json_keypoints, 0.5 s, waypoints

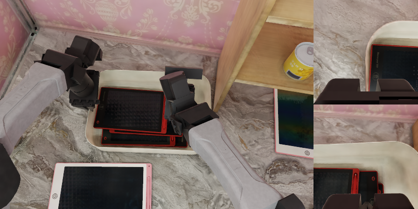R 487 -3 61, 64 13 -76, 15 -99 -4, 0. L 439 245 65, 23 4 -97, 17 -99 0, 2. Camera 165 -6 775, 42 8 -91, 19 -98 1
{"right": {"points": [410.7, -19.1, 152.2, 485.6, 6.9, 61.5, 488.7, -12.9, 60.6]}, "left": {"points": [410.5, 240.1, 181.7, 440.5, 234.0, 65.1, 436.8, 256.1, 65.2]}}

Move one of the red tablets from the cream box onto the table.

{"right": {"points": [409.4, -14.6, 130.1, 481.0, 9.4, 36.3, 484.1, -10.4, 35.8]}, "left": {"points": [410.4, 239.4, 181.7, 440.2, 234.8, 65.1, 436.9, 254.5, 65.2]}}
